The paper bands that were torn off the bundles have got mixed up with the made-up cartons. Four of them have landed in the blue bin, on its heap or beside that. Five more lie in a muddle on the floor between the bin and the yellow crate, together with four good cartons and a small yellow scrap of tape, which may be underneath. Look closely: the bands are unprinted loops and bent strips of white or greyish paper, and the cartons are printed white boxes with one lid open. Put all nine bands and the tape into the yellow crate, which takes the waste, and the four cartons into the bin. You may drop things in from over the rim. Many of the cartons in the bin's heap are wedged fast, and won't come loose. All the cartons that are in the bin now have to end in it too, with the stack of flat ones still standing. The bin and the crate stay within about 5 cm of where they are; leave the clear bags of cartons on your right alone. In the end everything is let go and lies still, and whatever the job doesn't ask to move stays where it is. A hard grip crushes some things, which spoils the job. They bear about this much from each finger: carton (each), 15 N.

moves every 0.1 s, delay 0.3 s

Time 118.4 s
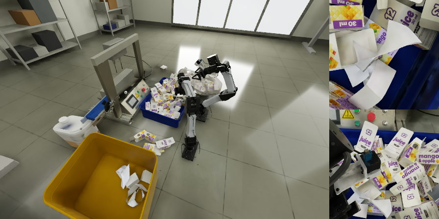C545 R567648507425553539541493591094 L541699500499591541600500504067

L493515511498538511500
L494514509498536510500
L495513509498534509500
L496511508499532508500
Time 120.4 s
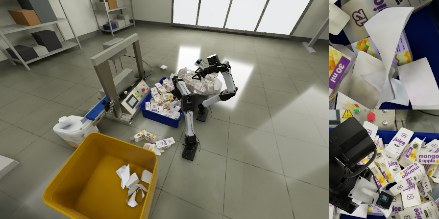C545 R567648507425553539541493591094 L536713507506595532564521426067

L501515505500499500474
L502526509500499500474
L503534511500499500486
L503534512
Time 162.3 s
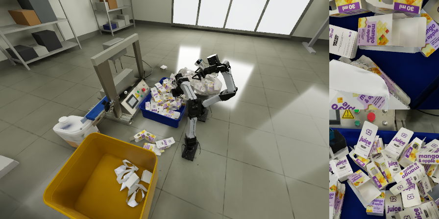C545 R567648507425553539541493591094 L527691488479589540594508533000

L511467478510497494500
L512483484504498496500
L510491487501499497500
L508492486501498498500
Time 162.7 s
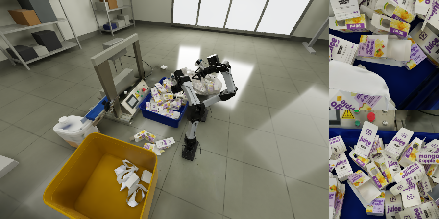C545 R567648507425553539541493591094 L526676483482581555592494539000

L508491486
L507491487
L506491489
L503494493
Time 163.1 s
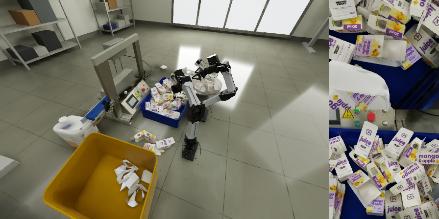C545 R567648507425553539541493591094 L527674482484580557591490539000

L501498498
hold
L500502502
L499501502
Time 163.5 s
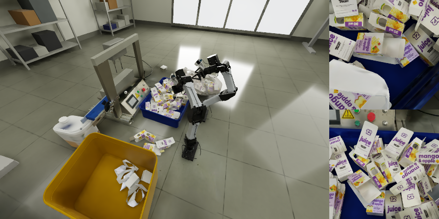C545 R567648507425553539541493591094 L528671479483580558591489541000

L499501502
L499501502
L499501502
L499501502
L499501502
L499501502
L497501502
L489500501501497500500
L477498499501494501500
L462495497502490502500
L447493493503486502500
L436492488503483503500
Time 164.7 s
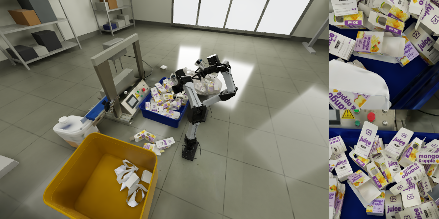C545 R567648507425553539541493591094 L528672479483580558590489542000

L427492481503481504500
L420490474504479505500
L414490463503478506500
L410489452503476507500
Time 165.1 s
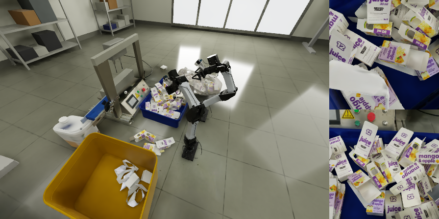C545 R567648507425553539541493591094 L510670476472579555581489557000

L408488441503475508500
L410488429502473508500
L413488417501473509500
L420488406500472509500
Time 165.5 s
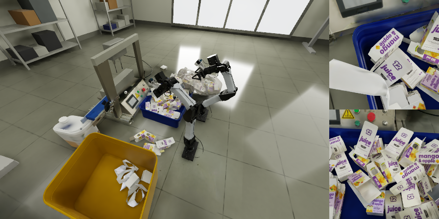C545 R567648507425553539541493591094 L481668462454576546562490578000

L428488395499472509500
L438488387499472509500
L450488382498473509500
L462489380497473508500
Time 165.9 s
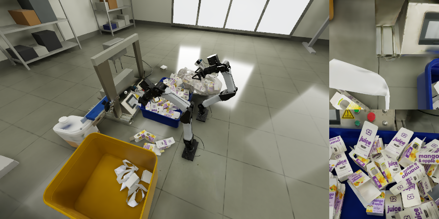C545 R567648507425553539541493591094 L452665433436571528532492594000

L474489381496475508500
L485490384495476507500
L495492389495478506500
L503492397495479506500
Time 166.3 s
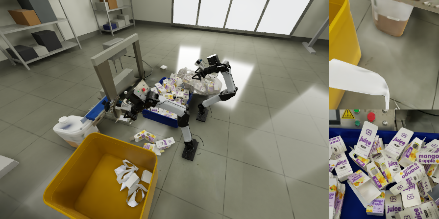C545 R567648507425553539541493591094 L435662393426567502498494600000

L508492408495482505500
L511492421495485504500
L511492435495488504500
L510495452496491503500
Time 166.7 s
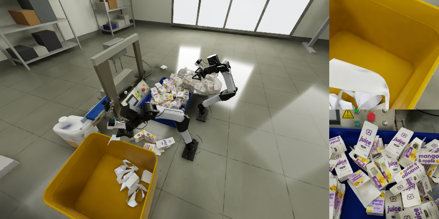C545 R567648507425553539541493591094 L434661355425563479470496595000

L506497469497495502500
L500498484497498501500
L497498492
L496498495
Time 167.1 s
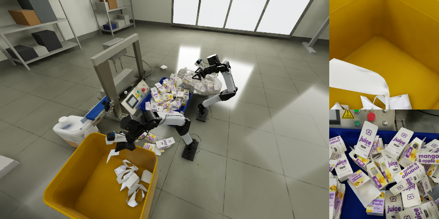C545 R567648507425553539541493591094 L438659335428560466456498590000

L497498496
L498499496
L498500497
L498500497
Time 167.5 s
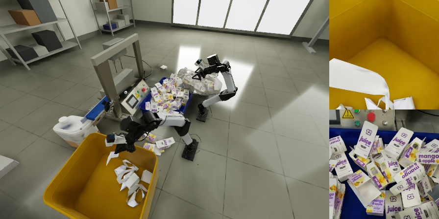C545 R567648507425553539541493591094 L438659333428559465455498589000

L499500497
L499499497
L500499498
hold
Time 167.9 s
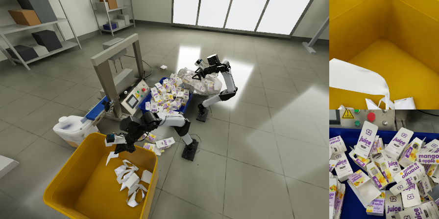C545 R567648507425553539541493591094 L438659333428559465455499590000

hold
hold
hold
L501502501
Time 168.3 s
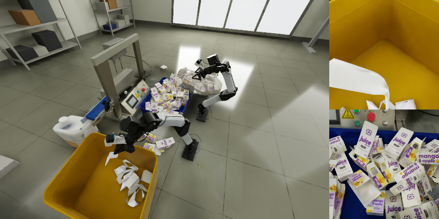C545 R567648507425553539541493591094 L437659332427559464455499590000

hold
hold
hold
hold
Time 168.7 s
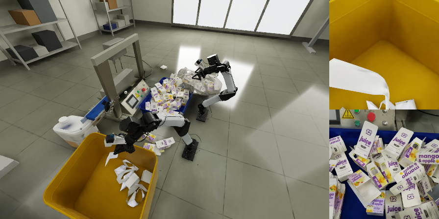C545 R567648507425553539541493591094 L437659332427559464455499589000

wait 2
L501499501500500500540
L501499501500500501540
L501499501500500501540
L501497501500500501521
L501491501499500502513
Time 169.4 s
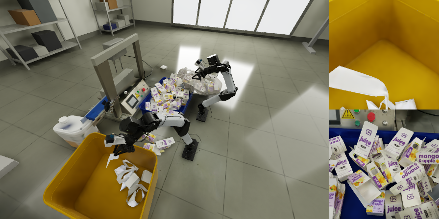C545 R567648507425553539541493591094 L437659332428559464455499589027

L501490501
L501491501
L501496501
L501498501
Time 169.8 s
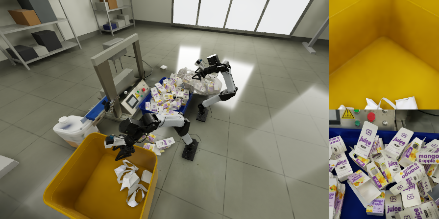C545 R567648507425553539541493591094 L437661332428560465455499589060

hold
hold
hold
hold
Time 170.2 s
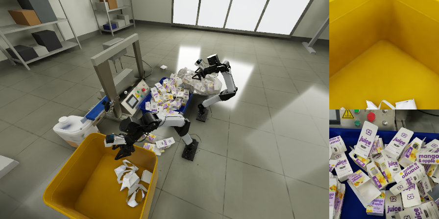C545 R567648507425553539541493591094 L437659332427559464455499589060

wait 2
L502502505501501499500
L506503519501504497500
L514506539502508493500
L525512559502512489500
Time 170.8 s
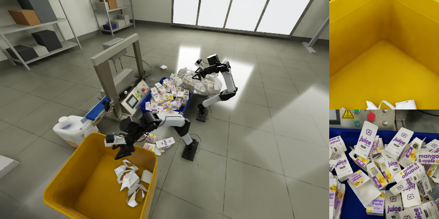C545 R567648507425553539541493591094 L437659332427559464455499589060

L536518578502517485500
L549527586502520481500
L562534586502522479500
L573542583501523477500
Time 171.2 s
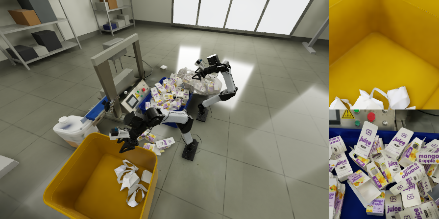C545 R567648507425553539541493591094 L443659344428562470462500593060

L581550576500524475500
L585554566499524475500
L585555553498523475500
L580555541497522477500
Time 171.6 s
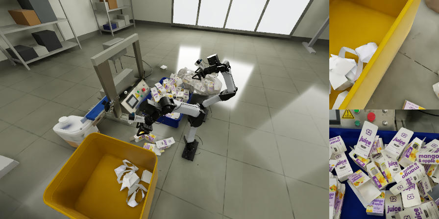C545 R567648507425553539541493591094 L464665373434574488486504599060

L570550530497519479500
L556543520497515482500
L537533511498510485500
L519523505498506489500
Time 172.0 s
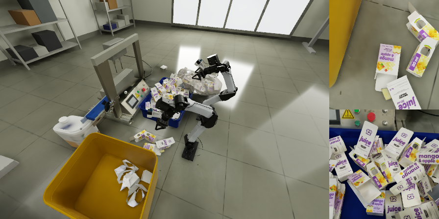C545 R567648507425553539541493591094 L489676389446584500509506599060

L508517502498504491500
L503514501499502493500
L502514501499502493500
L502514501499502493500
